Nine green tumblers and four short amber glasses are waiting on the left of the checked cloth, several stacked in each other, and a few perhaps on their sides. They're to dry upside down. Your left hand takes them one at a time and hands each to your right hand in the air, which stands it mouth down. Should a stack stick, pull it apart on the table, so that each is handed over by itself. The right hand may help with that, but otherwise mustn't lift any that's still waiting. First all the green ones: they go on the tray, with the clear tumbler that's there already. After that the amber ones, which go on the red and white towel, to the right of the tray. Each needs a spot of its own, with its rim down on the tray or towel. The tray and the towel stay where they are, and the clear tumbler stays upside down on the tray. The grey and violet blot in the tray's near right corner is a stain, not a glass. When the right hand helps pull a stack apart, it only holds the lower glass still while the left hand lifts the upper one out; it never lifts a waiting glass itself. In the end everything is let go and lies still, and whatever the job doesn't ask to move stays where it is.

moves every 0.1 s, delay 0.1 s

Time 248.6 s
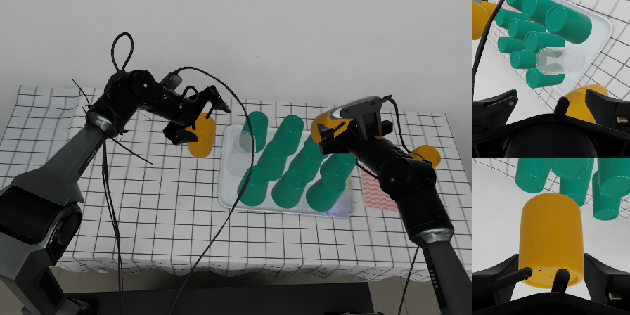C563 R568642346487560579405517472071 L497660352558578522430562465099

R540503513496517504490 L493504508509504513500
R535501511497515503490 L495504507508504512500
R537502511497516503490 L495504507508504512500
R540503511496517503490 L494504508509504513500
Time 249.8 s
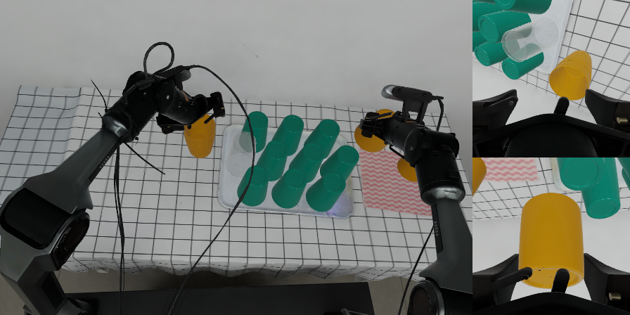C563 R601653353518573566402504522071 L491662357531588537408538488099

R540507507497518503490 L495503509510504513500
R533504506498516502490 L497502508508503511500
R534508505498518502490 L497503507509504513500
R537511505497520503490 L496506506509505515500
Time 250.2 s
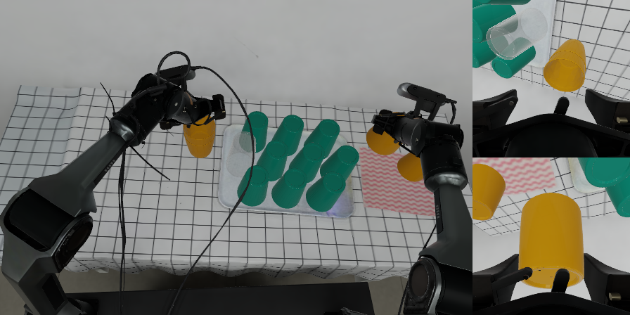C563 R610657354526577558407502538071 L490662359523587543404528495099

R530507504499515502490 L498506505507504511500
R528511502498516502490 L498507505507504512500
R527515503497518503490 L497508505508505514500
R522510503498515502490 L499507504507504511500
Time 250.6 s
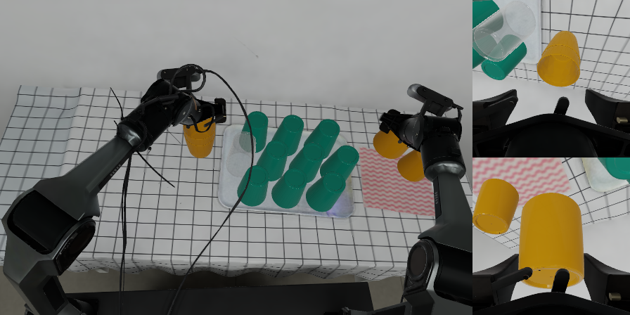C563 R618663355532581550416500554071 L489663360515586549401516501099

R517512501499511501490 L500508503507504511500
R512513500500506500490 L500508503506504511500
R511514501501505499490 L500508502506505511500
R509510501501503499490 L501506502505504508500
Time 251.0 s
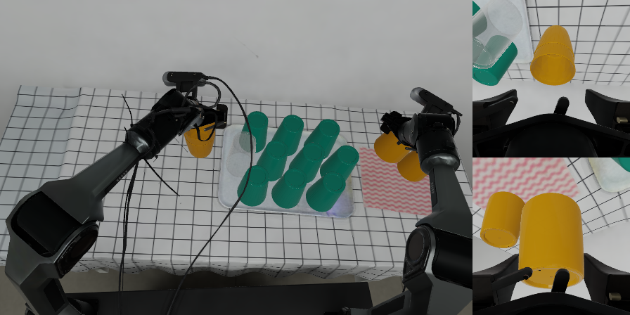C563 R620669355534583544421500561071 L489665361508583555400505506099

R508507501 L501509503503502505500
R508505502 L502511503502501503500
R508505502 L502513503
R508505501 L502514503
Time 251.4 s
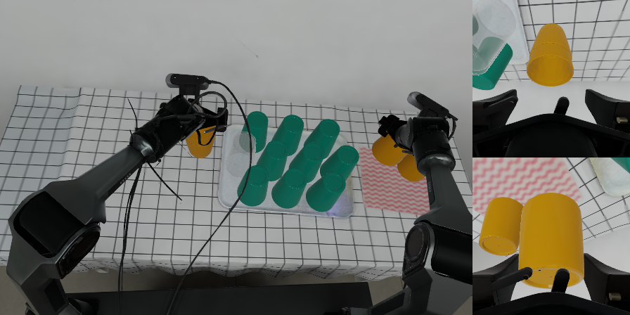C563 R621672355535583544421500562071 L488667361506583556400502507099

R508504501 L502513502
R508504501 L502512502
R508504501 L502512502
R507503501 L501510502
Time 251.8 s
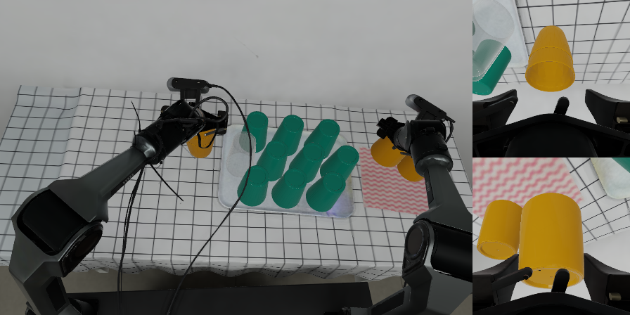C563 R621675355535583544421500562071 L489670362506583556400502507099

R507500501 L501507502
R507498501 L501504502
R506497500 L501503501
R507497500 L501503501
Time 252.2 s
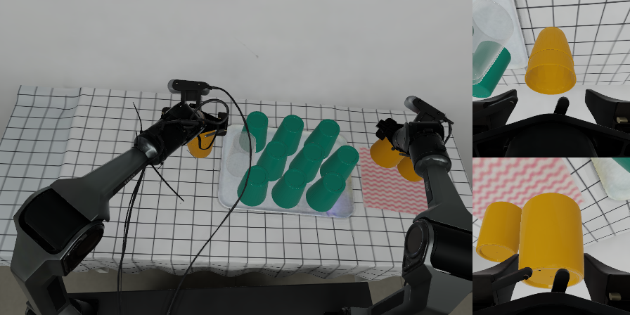C563 R621676355535583544422500562071 L489672362506582556400502507099

R507497500 L500503501
R506497501 L501503501
R506497501 L501503501
R506497501 L501503501
R506497501 L501503501
R506497501 L501503501
R505497500 L501502501
R504498500 L501502500
R502499500
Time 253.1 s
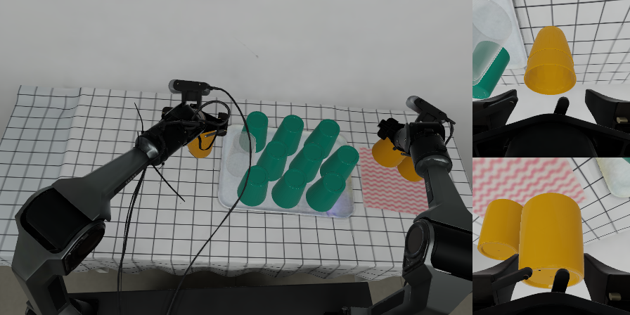C563 R623675355536582544422501562071 L489672362505582557400501508099

hold
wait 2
R503511500 L501509501
R505523500 L501517502
R506533501 L501523503
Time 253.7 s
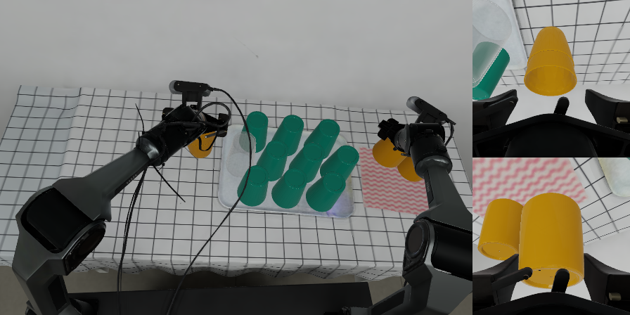C563 R623678355536582545422501562071 L489674362505582557400501508099

R505537501 L501525504500501500500
R504531502 L501520504
R503525502 L500515504
R502516502 L498510504
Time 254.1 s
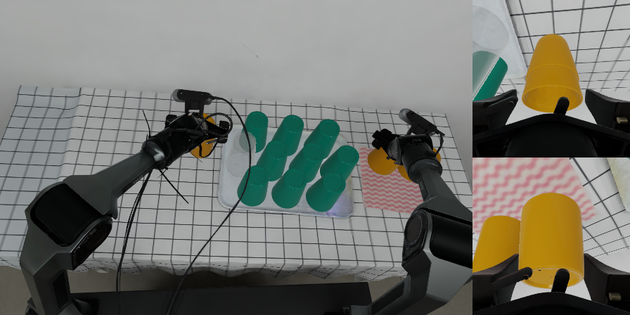C563 R625689355536582544422501563071 L490682363506582557400500510099

R502511501 L498507504
R501505501500500500521 L497504503500499500460
R501502500500500500521 L497502502500499500460
R500501500499500500517 L496500502500499500460
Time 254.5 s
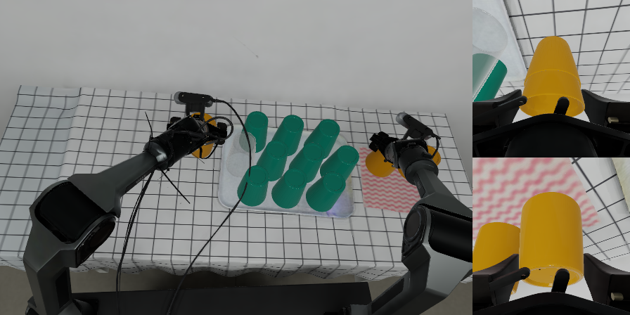C563 R625692355536582545422501562089 L490684363506582557400501510083

L497500502500499500460
L497500501500499500460
L497500501500499500460
L497500501
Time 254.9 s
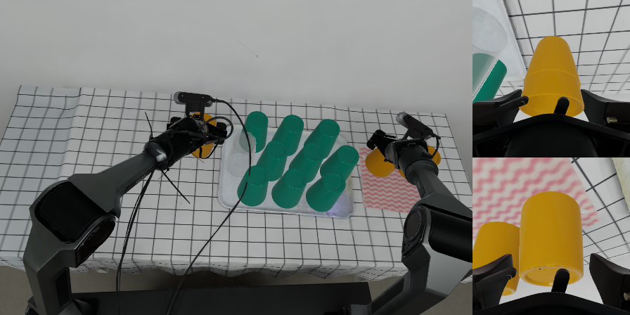C563 R625692355536582545422501562091 L490684363506582557400501509083

R499490498 L496491502
R499479498 L496481502
R498465497 L495471501
R497453496 L496462502
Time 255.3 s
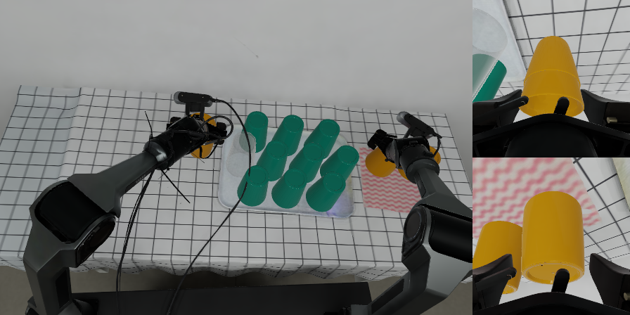C563 R625688355536583543422502563091 L490683363505583555400500509083

R497459497 L497465503
R497472497 L498472503
R497482498 L498480502
R498486498 L498483502
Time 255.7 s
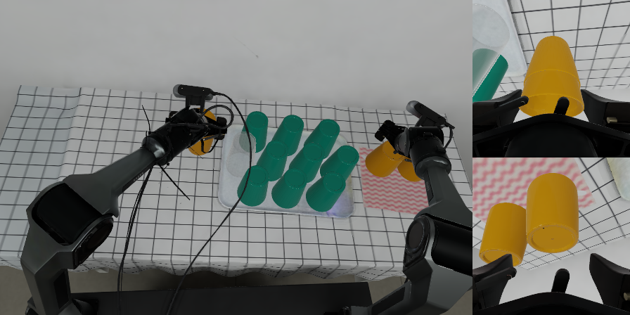C563 R625679354536583543422502563091 L490678363504583555400499509083

R498484498 L498484503
R498483499 L497484503
R498486499 L498483503
R498490499 L498484503
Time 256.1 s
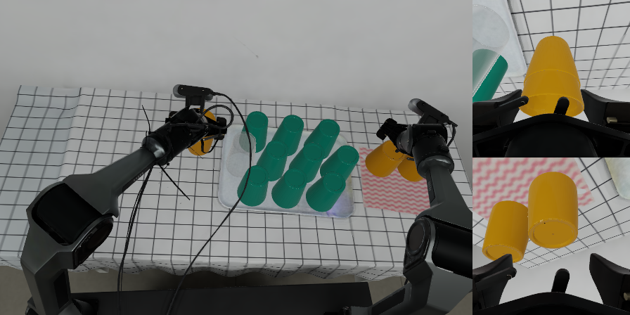C563 R625676354536583543422502563091 L490678363504584555400499509083

R498492499 L498484503
R498493500 L498483503
R498492500 L498483503
R498492500 L498484503
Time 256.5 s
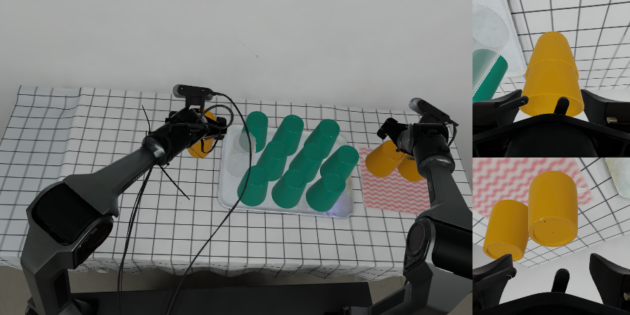C563 R625676354536583543422502563091 L490678363504584555400499509083

R498493500 L498484503
R498493500 L498485503
R498493500 L498485503
R498493500 L498484503
R498493500 L498484503
R498494500 L498485503
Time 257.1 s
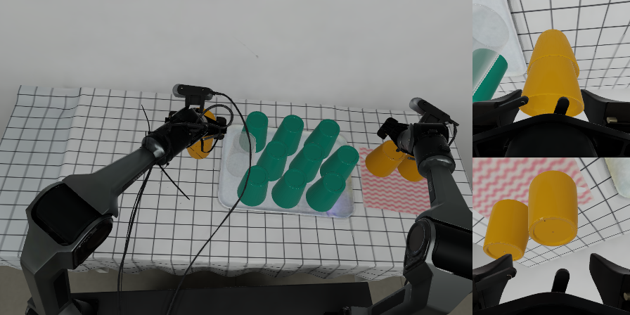C563 R625676354536583543422501563091 L490678363504583555400499509083

R499495500 L498484503
R499498500 L498485503
L498485503
L498485503
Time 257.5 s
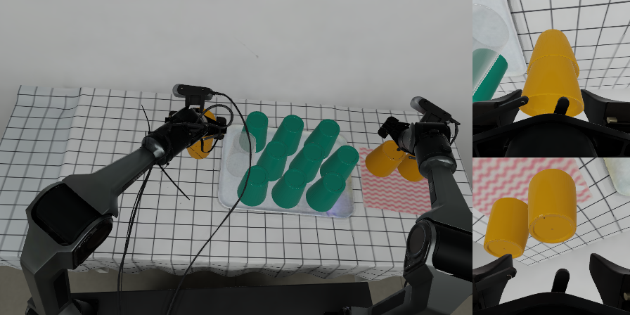C563 R624675354536582544422501563091 L490678363504583555400499509083

L498485503
L498485503
L499487502
L499492501
L499497500
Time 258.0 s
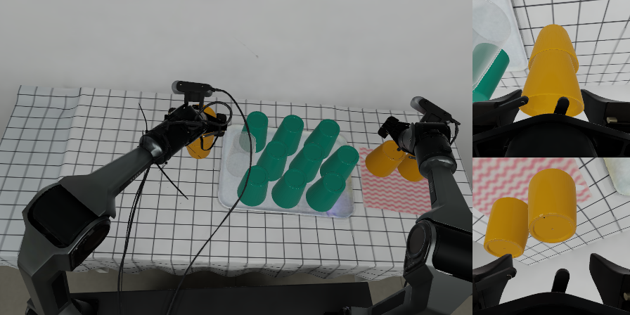C563 R624674354536582544422501563091 L490674364506582557400500509083

hold
hold
R491497498501500503500 L499487500
R484495496502500506500 L499475499
R472491493503501512500 L500471498498498494490
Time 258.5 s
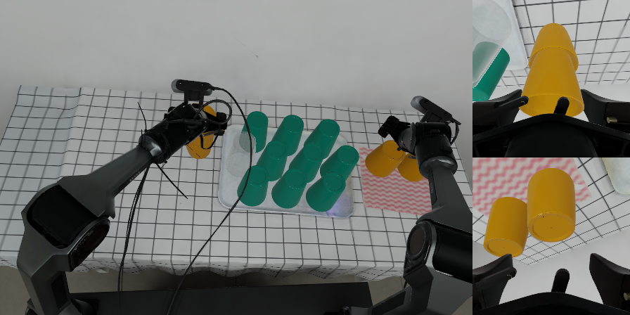C563 R623673354535582545422498563091 L490671364506582556400500509083

R462492489503500516500 L500472497496497488490
R457492487502500518500 L501480495494497484490
R456492487502499519500 L502486494493497482490
R466495490501499515500 L502492494494497486490
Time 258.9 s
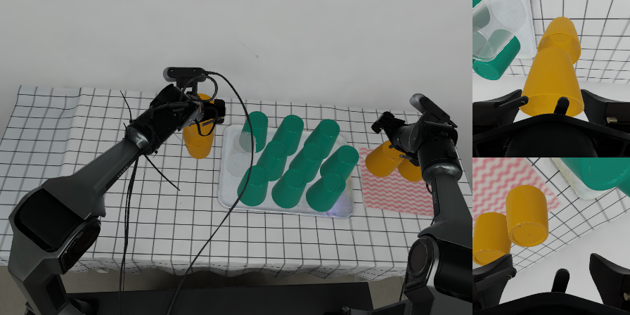C563 R610668352520584550425481563091 L490663363517583553401517505083

R466495490501499514509 L503492494494497485490
R463494489502499516509 L503491493494497484490
R468496490501499513500 L504493494494498486490
R466495490502499514500 L505493493494498485490
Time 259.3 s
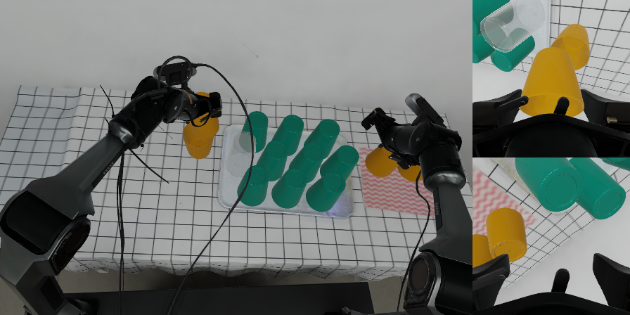C563 R599664350506584554429466561099 L491659361529583549406533499083

R463493489502498516500 L504494492493497484490
R468495490501498514500 L503496492494498486490
R466493490501498515500 L504496491493498485490
R463492489502498516500 L505496490492497484490
